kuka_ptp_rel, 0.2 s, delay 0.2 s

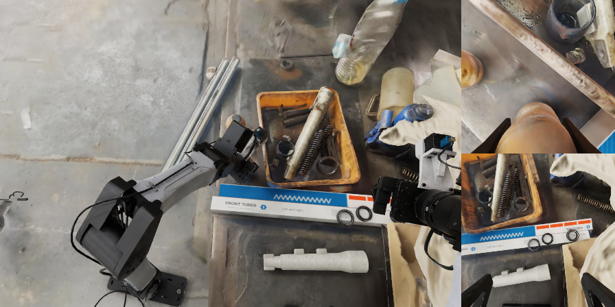R joints -12 76 97 -85 -6 -12, 270 -266 301, 46 1 -89, 3 -100 0, 95. L joints -24 100 62 -23 6 9, 371 47 54, 40 -29 -87, -56 -83 1, 56. Camera 49 16 820, 41 9 -91, 23 -97 0

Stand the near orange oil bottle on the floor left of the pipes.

L: PTP_REL {A1 5.20, A2 -5.23, A3 1.05, A4 -6.65, A5 0.66, A6 1.51}
L: GRIP(42.7)
